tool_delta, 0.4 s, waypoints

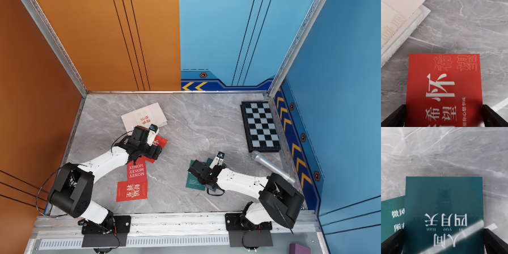R 122 953 339, 15 86 49, 91 7 -40, 90. L -171 923 460, 26 83 49, 89 -1 -46, 90. Camera 991, 2 85 53, 100 -2 0

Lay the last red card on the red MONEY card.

R495500508501501498495 L464478474484500525494
